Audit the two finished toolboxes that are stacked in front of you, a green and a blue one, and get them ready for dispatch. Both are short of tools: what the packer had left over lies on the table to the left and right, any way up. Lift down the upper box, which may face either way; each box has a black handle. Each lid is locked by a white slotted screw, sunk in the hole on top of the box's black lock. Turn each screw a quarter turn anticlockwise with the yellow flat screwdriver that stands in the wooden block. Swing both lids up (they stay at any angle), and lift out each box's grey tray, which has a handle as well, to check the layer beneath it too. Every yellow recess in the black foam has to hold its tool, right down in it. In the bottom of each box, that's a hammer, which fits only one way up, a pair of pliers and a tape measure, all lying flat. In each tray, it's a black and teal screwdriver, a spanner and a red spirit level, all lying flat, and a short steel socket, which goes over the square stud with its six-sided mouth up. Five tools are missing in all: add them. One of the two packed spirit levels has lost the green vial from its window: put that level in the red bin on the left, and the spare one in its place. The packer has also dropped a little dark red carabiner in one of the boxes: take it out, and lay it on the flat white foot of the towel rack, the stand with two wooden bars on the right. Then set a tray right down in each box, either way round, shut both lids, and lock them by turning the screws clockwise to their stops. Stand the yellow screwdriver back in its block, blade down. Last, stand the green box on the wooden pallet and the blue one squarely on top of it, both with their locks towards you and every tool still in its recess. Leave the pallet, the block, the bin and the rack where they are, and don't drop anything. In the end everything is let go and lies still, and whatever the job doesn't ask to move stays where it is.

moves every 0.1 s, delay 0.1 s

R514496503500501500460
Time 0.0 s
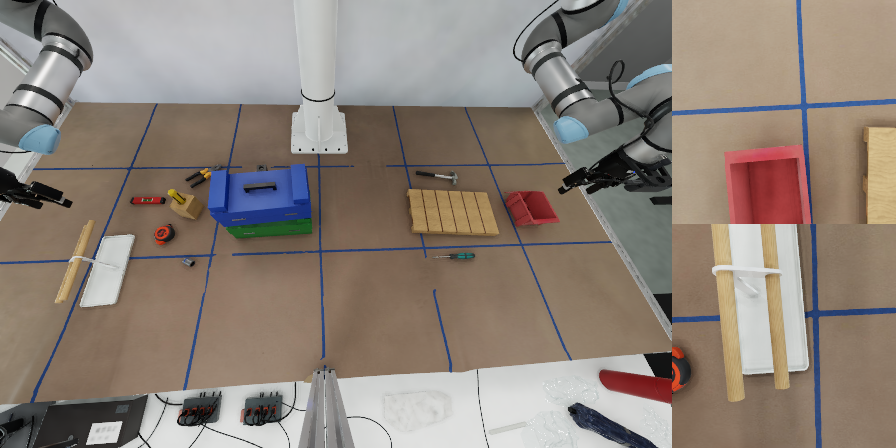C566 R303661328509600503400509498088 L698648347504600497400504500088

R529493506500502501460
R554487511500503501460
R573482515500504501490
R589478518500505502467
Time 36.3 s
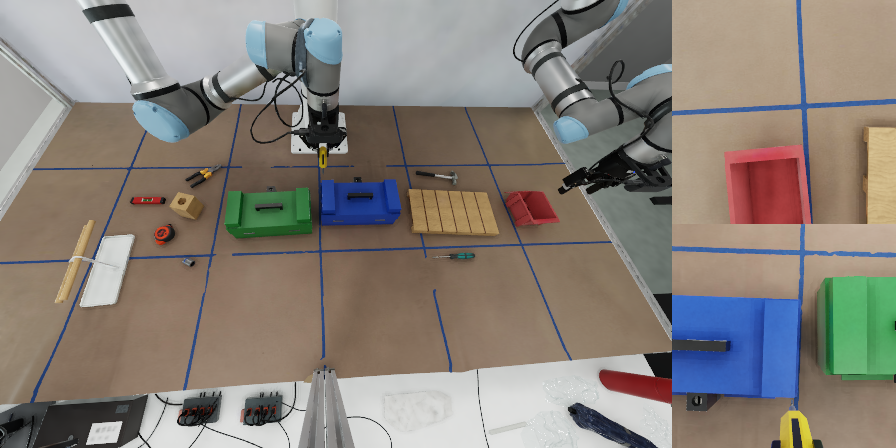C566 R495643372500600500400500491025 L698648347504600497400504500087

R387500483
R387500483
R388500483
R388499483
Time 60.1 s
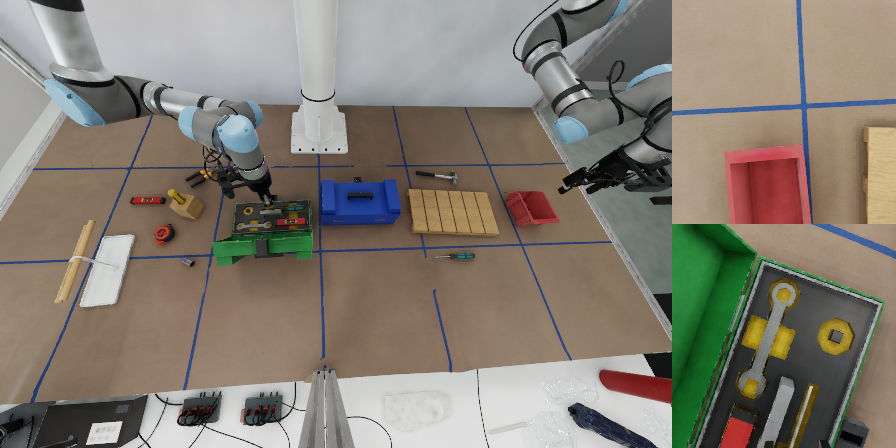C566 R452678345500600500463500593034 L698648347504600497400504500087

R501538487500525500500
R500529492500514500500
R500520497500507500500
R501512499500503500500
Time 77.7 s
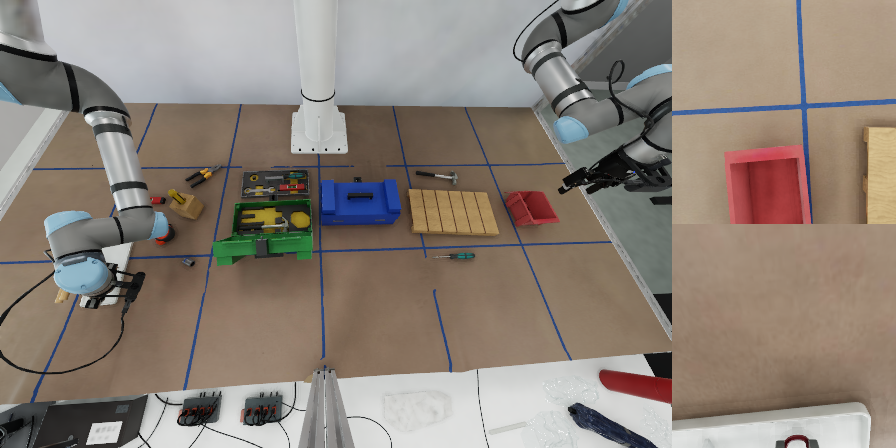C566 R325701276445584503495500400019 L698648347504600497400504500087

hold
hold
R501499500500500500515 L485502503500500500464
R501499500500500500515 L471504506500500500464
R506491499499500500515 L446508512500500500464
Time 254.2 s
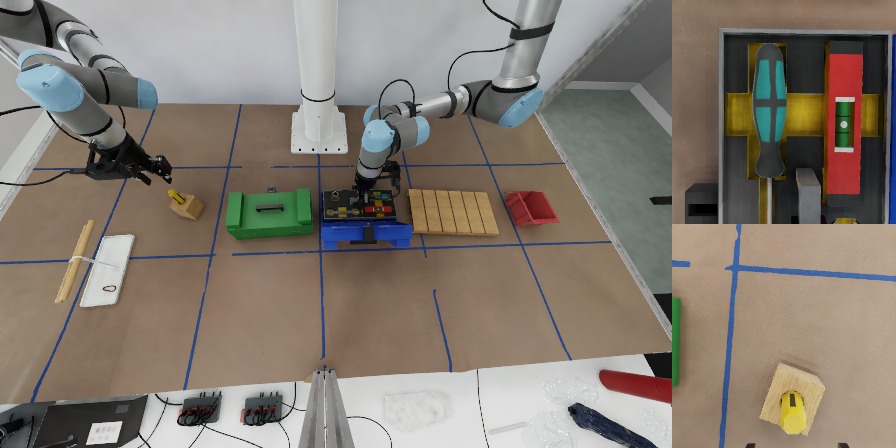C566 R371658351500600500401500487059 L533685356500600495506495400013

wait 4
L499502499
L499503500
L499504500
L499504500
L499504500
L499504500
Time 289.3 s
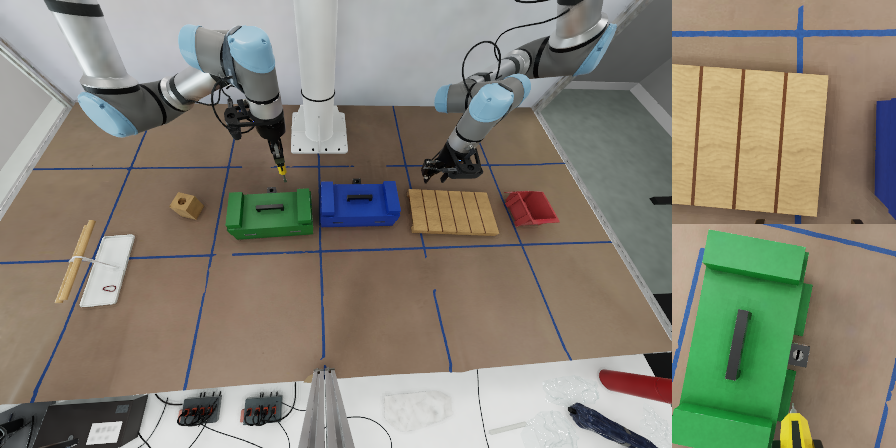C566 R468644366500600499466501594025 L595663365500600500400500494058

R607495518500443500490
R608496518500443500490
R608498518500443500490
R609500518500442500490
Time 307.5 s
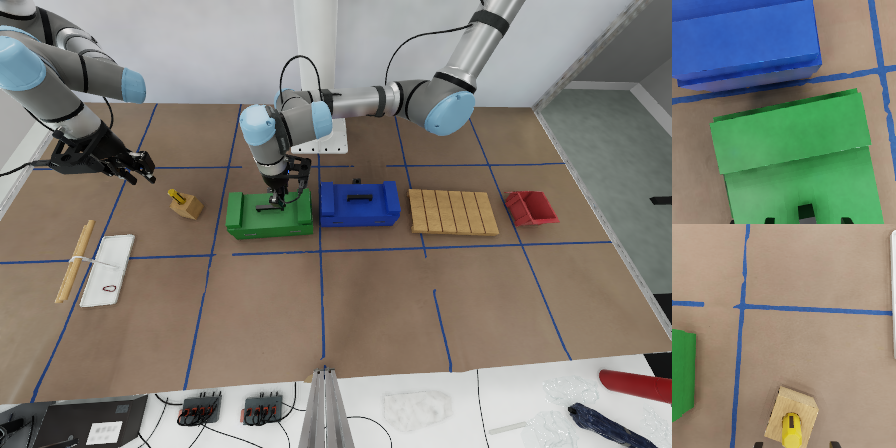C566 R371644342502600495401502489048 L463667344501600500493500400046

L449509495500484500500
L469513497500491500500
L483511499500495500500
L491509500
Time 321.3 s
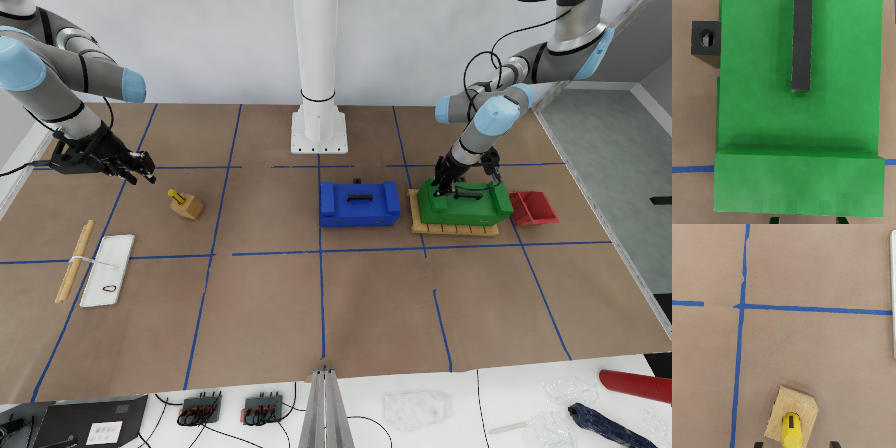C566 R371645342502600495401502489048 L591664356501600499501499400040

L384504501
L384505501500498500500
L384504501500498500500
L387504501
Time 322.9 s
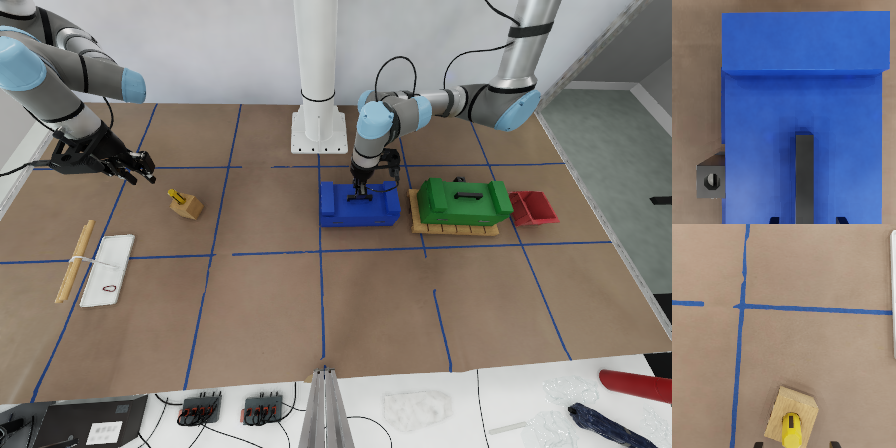C566 R371645342502600495401502489048 L528670356500600500505500400040

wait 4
L506507500500499501506
L512514500500499501506
L514521501500499500506
L515526501500499500506
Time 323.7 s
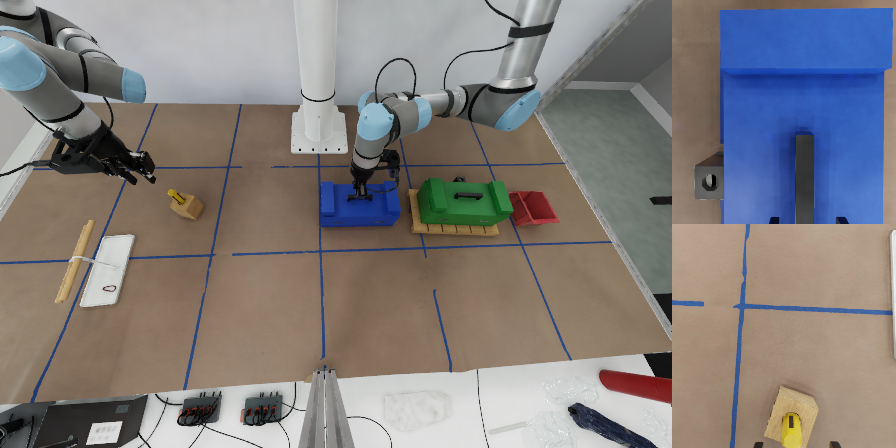C566 R371645342502600495401502489048 L528671356500600500505500400042

L511527501
L508527500
L505520500
L503514500
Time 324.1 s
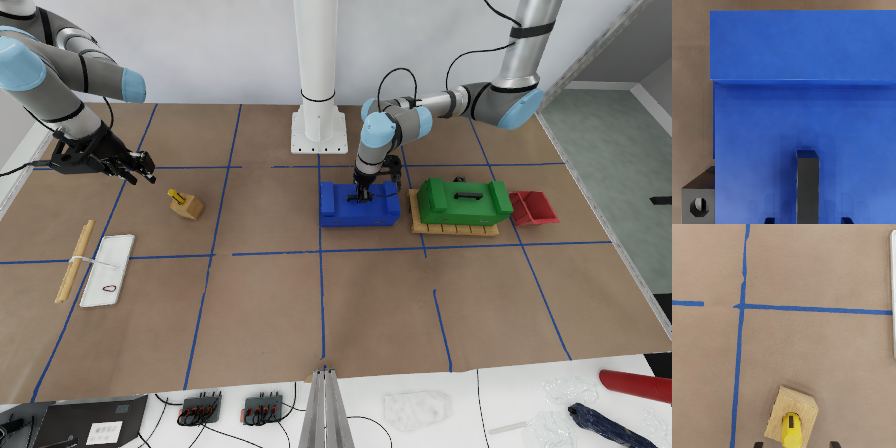C566 R371645342502600495401502489048 L531677356500600500506500400046

L502508500
L502505500
L502503501
L502501501
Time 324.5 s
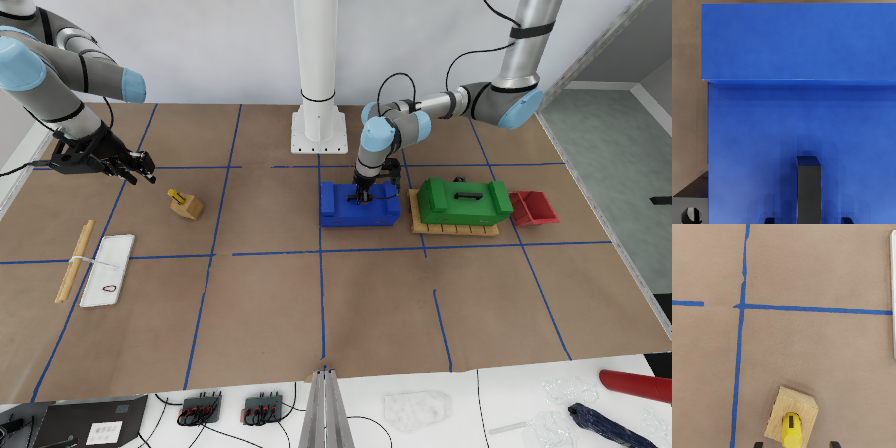C566 R371645342502600495401502489048 L531680356500600500506500400046

hold
hold
hold
hold
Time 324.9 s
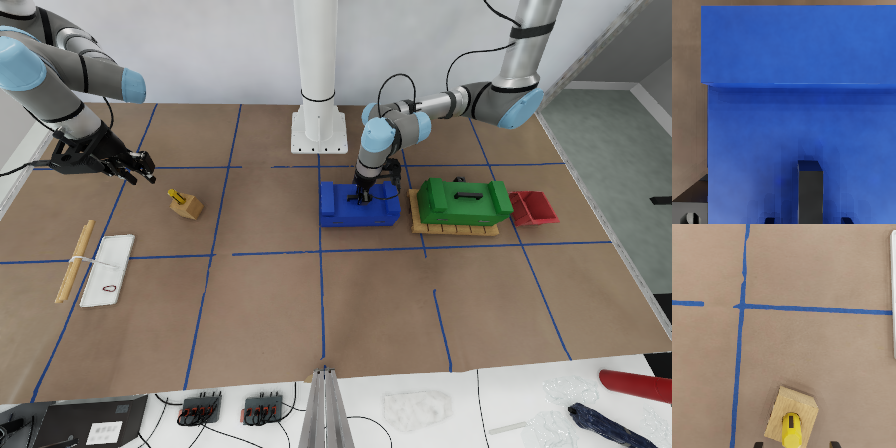C566 R371645342502600495401502489048 L532680356500600500506500400046

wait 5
L499500499500500500460
L499500499500500500460
L500500499500500500460
hold
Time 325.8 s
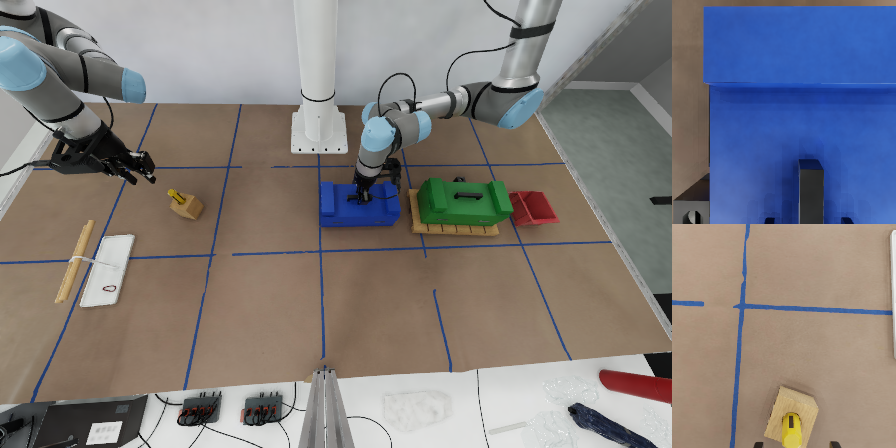C566 R371645342502600495401502489048 L531680356500600500506500400041

L501501499500500500463
L501501499500500500477
L500501500500500500485
L500501500500500500485
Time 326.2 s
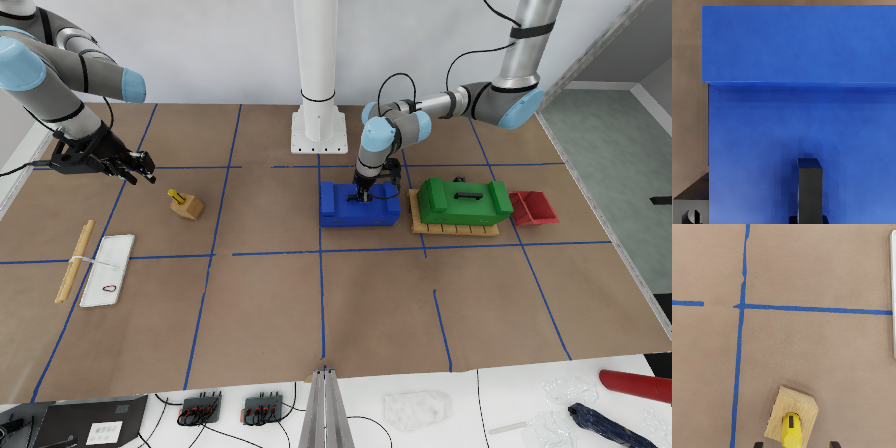C566 R371645342502600495401502489048 L531680356500600500506500400015

L500501500500500500485
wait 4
L500493500
L500485500
L500473500
L500461500
L498445499
L500434500
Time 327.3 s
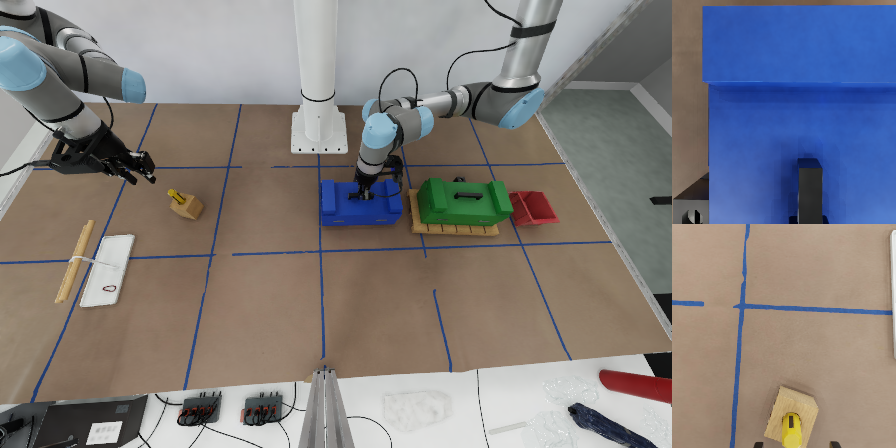C566 R371645342502600495401502489048 L532675356501600501506501400015

L502420500
L505408500
L518405500499502501490
L531406501
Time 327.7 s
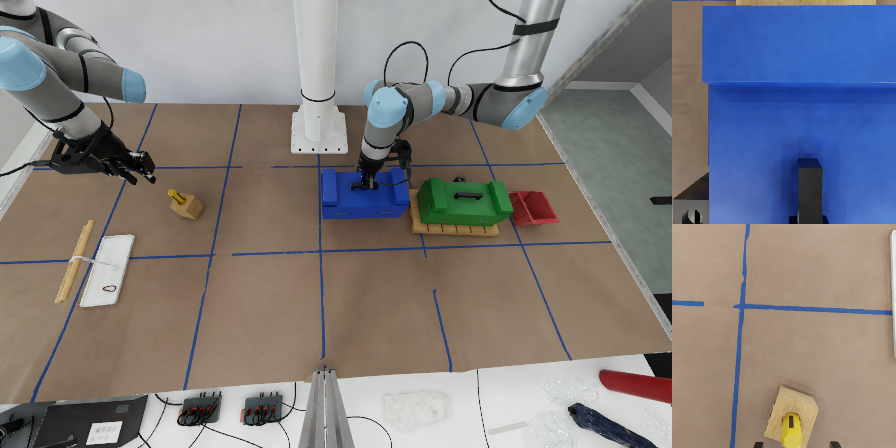C566 R371645342502600495401502489048 L533658356501600501506501400015

L553424501
L571441501499502501490
L586461502
L596476502500502500490
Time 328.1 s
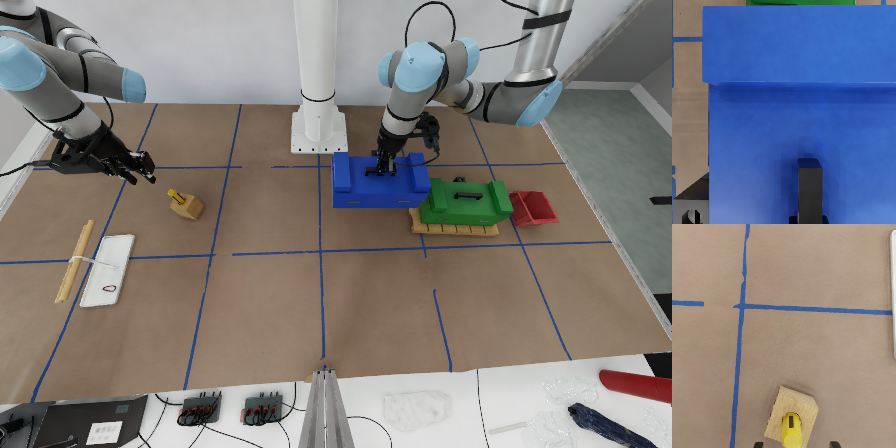C566 R371645342502600495401502489048 L544639356500600500504500400015

L601485502
L604491502500502500490
L604493502
L605494502499502501490
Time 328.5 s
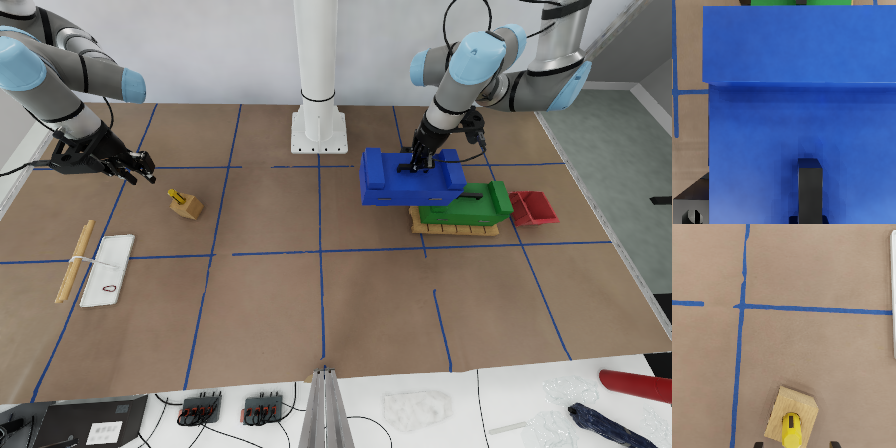C566 R371645342502600495401502489048 L568635356501600501503501400015

L605495502
L605495502499503501490
L605495502
L605496502
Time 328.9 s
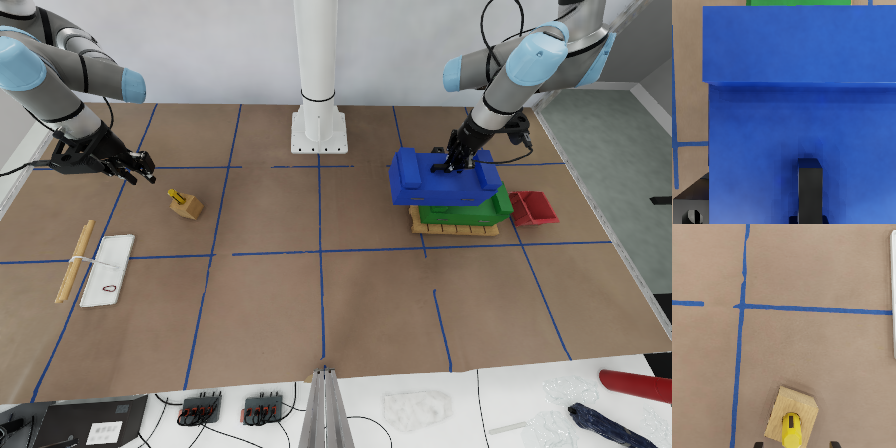C566 R371645342502600495401502489048 L594635357500600500502500400015

L599497502
L594498502499502500490
L576506501
L558512501
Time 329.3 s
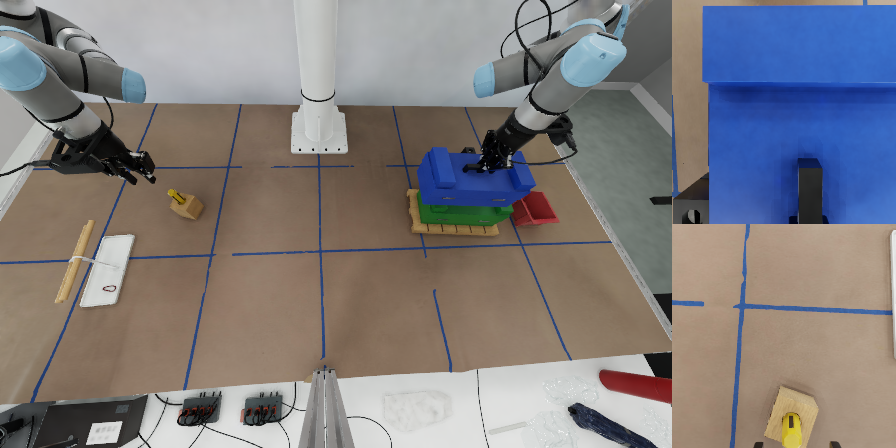C566 R371645342502600495401502489048 L618634357500600500500500400015

L537518501
L522521500
L511519500
L505517500
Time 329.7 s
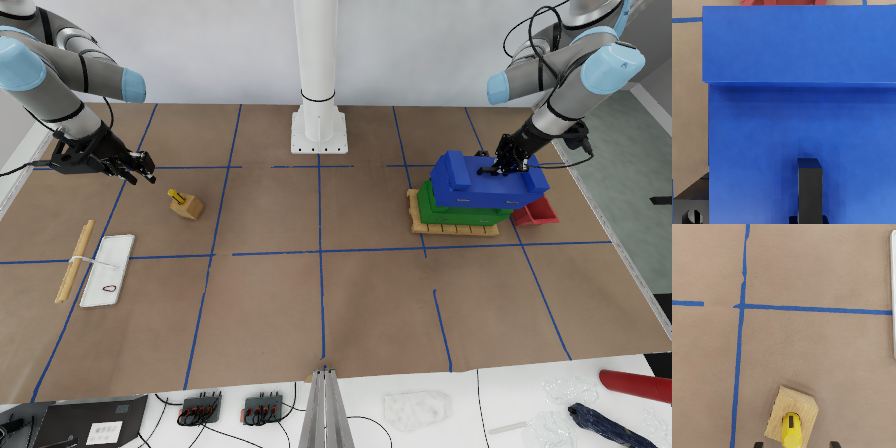C566 R371645342502600495401502489048 L630638357500600500500500400015

L501512500
L500508500
L499504500
L499502500
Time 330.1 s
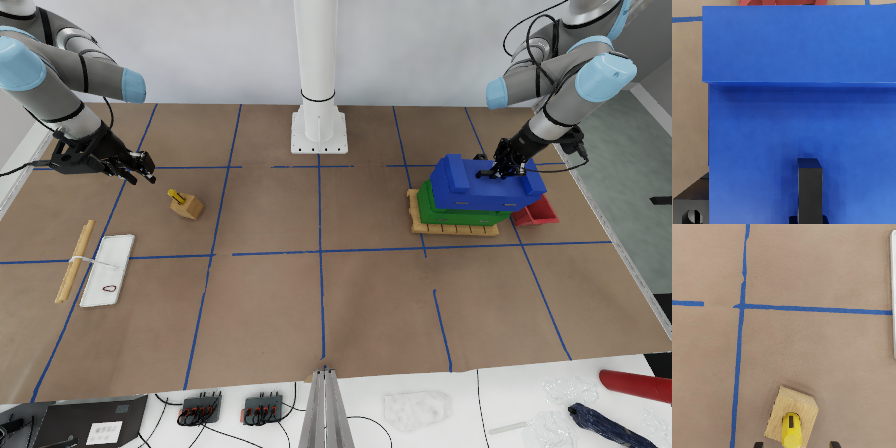C566 R371645342502600495401502489048 L631641357500600500499500400015

hold
hold
hold
hold
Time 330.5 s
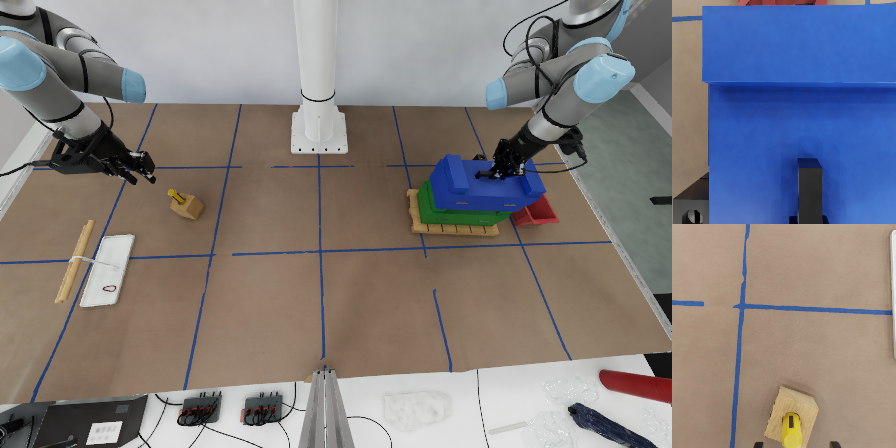C566 R371645342502600495401502489048 L630642357500600500499500400015

L499499500500500500525
L499499500500500500525
L500499500500500500525
L500499500500500500525
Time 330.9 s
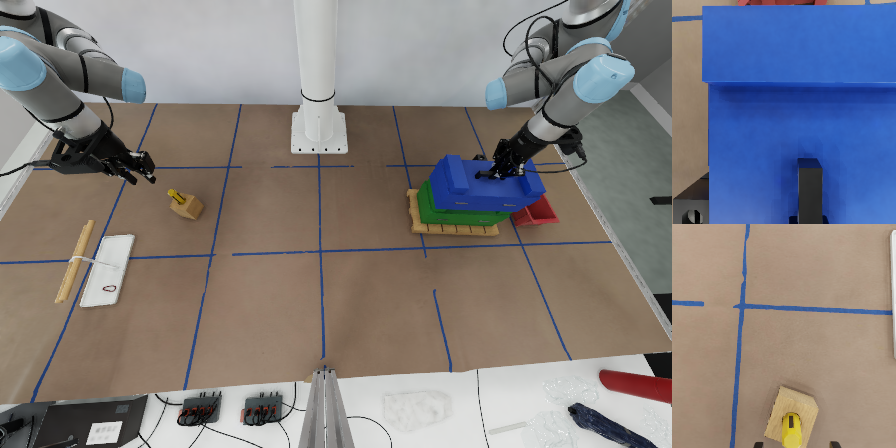C566 R371645342502600495401502489048 L630642357500600499499499400017

L500500500500500500521
L501500501501500500506
hold
hold
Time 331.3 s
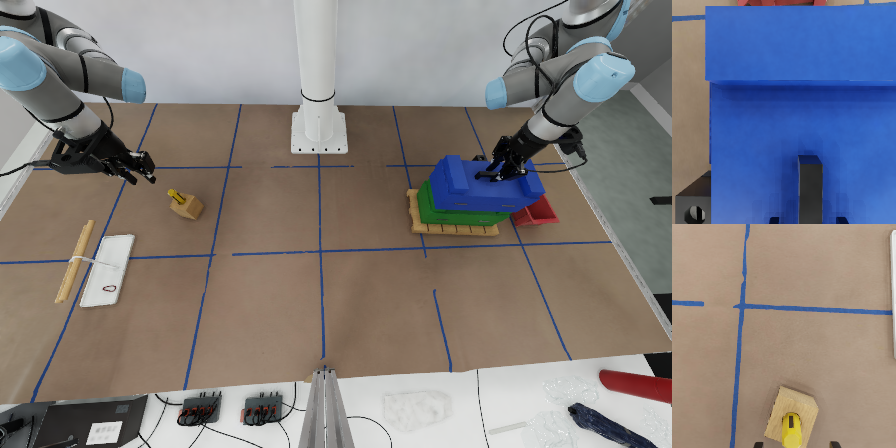C566 R371645342502600495401502489048 L630642357500600499499499400040

hold
hold
hold
hold
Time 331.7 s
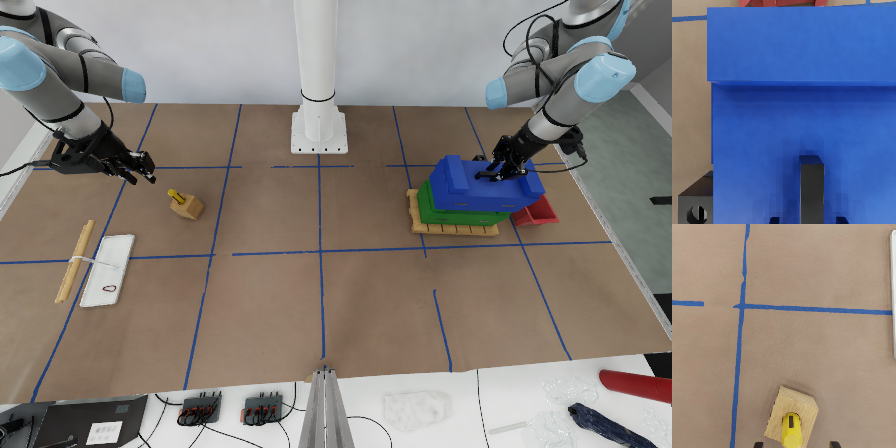C566 R371645342502600495401502489048 L630642357500600500499500400040

hold
L500488499
L500475499
L500464497
L499456494
L500452488
L500450483
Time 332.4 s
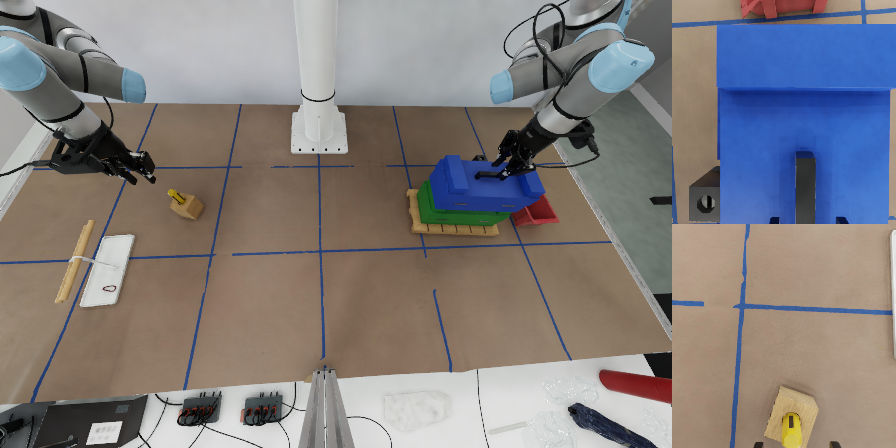C566 R371645342502600495401502489048 L631635357500600500499500400040

L500456482
L500461483
L499473488
L500483492
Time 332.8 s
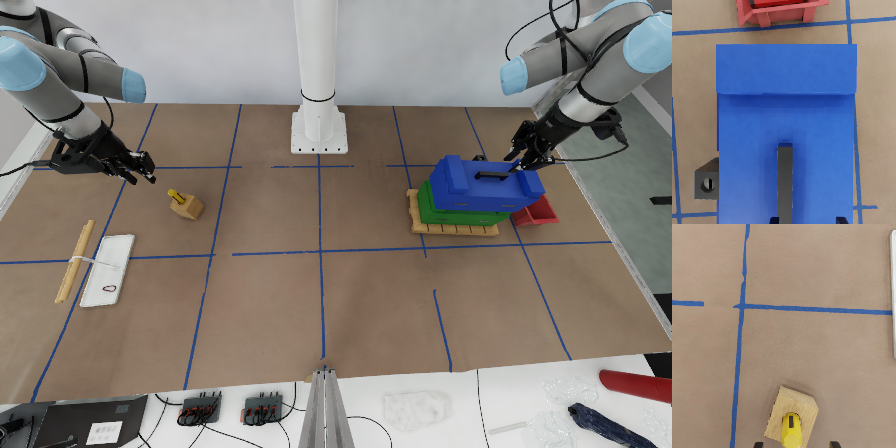C566 R371645342502600495401502489048 L631624353500600500499500400040

L500491496
L500495498
L500498499
hold
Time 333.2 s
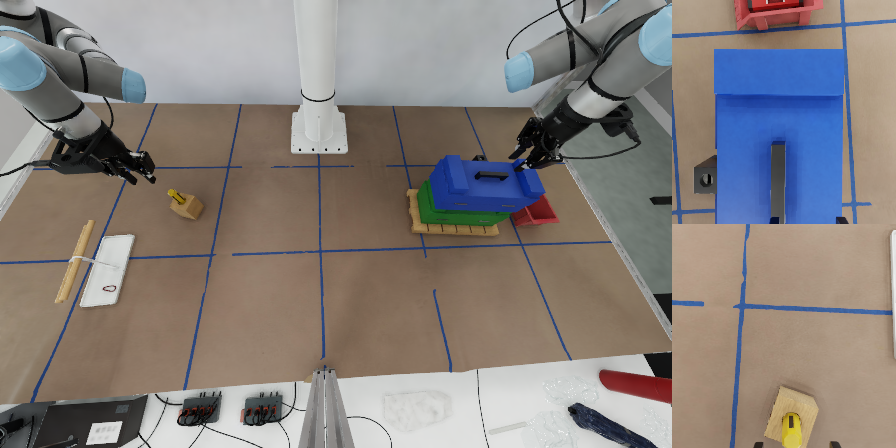C566 R371645342502600495401502489048 L631621351500600500499500400040

hold
hold
hold
hold
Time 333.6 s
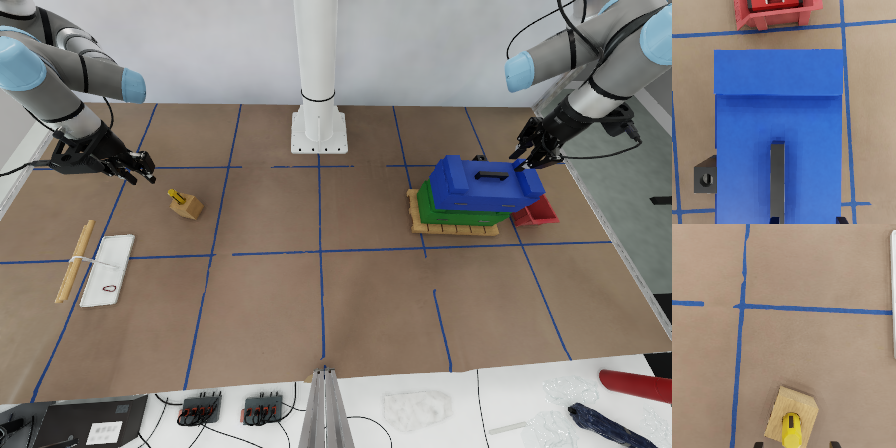C566 R371645342502600495401502489048 L631620351500600500499500400040

hold
hold
hold
hold
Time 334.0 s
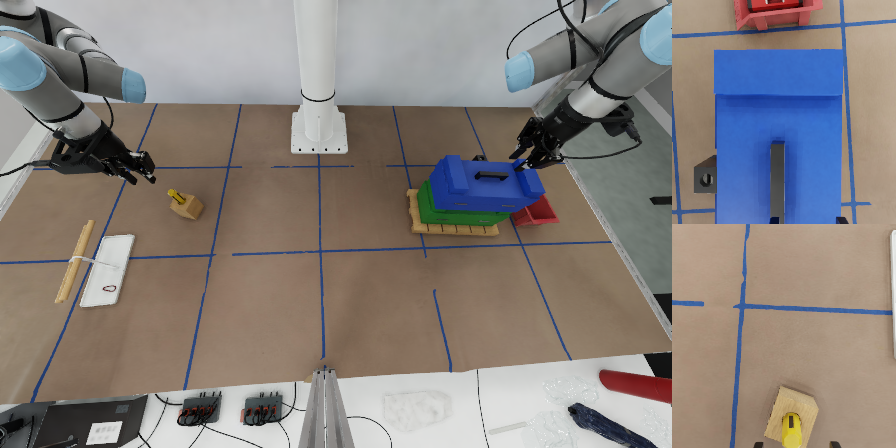C566 R371645342502600495401502489048 L631620351500600500499500400040

hold
hold
hold
hold
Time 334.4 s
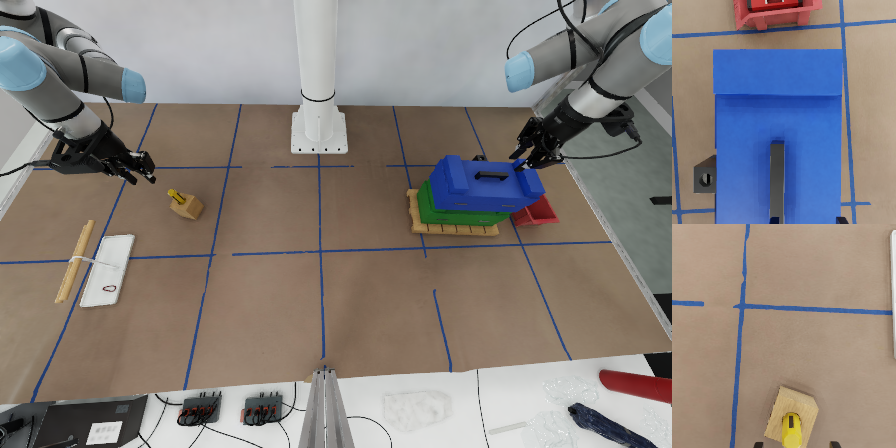C566 R371645342502600495401502489048 L631620351500600500499500400040

done
